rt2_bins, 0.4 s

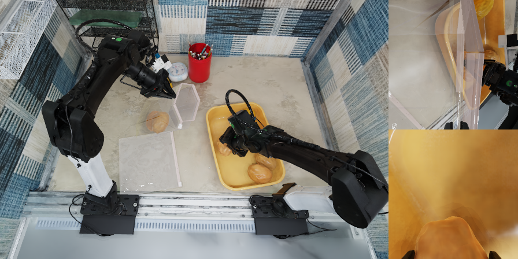R 233 -123 64, 35 28 -90, -44 -80 -42, 57. L 328 91 235, -8 -69 -72, -14 -71 69, 4. Camera -108 20 832, 46 -1 -89, 1 -100 2

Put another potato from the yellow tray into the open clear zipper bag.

0 154 145 198 158 115 129 112 128 128 128 128 128 128 255
